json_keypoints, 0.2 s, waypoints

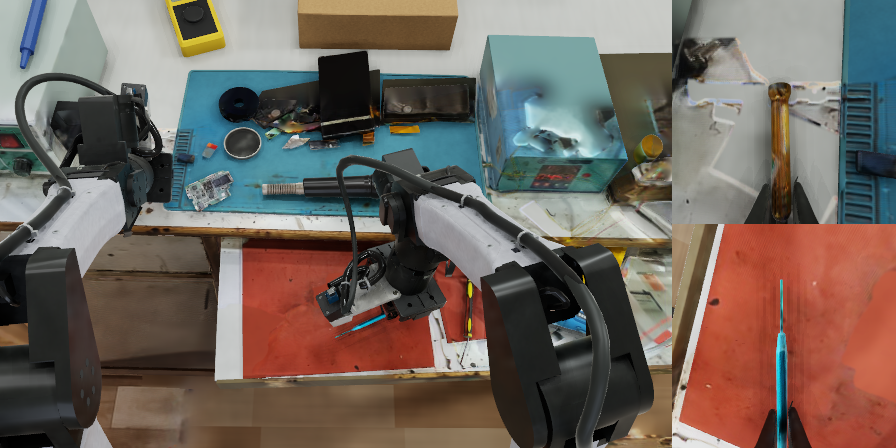R 283 -84 27, -17 15 -97, 90 42 -9, 6. L 471 261 71, 60 12 -79, 3 -99 -13, 13. Camera 6 -2 837, 45 -1 -89, 0 -100 1
{"right": {"points": [303.3, -102.4, 143.6, 271.8, -89.7, 27.7, 295.2, -79.0, 25.4]}, "left": {"points": [399.0, 245.8, 166.2, 471.3, 244.2, 69.0, 470.4, 276.9, 73.4]}}

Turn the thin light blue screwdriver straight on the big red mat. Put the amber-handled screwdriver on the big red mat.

{"right": {"points": [315.6, -98.9, 169.5, 295.3, -80.9, 52.1, 313.4, -72.5, 52.0]}, "left": {"points": [401.7, 245.8, 192.9, 477.7, 251.2, 99.6, 477.0, 271.0, 102.3]}}
